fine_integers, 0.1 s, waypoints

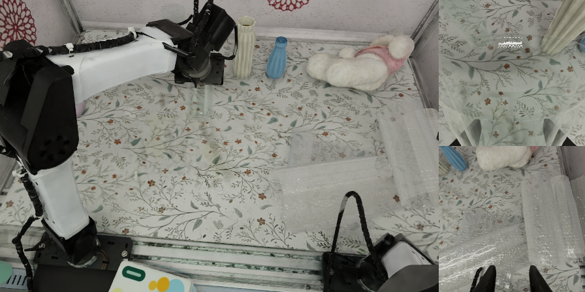R 187 -376 267, 61 7 -79, -6 -99 -14, 35. L 413 90 160, 61 3 -80, 3 -100 -1, 64. Camera -121 3 692, 52 4 -85, 8 -100 0
18736,-37556,26663,-28611,1529,-9793,3480,41259,9014,15972,-29537,-439,-9965,6394

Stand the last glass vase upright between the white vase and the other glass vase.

18708,-37512,26605,-28605,1518,-9821,3512,45331,8764,19742,-28509,-15,-13637,2360
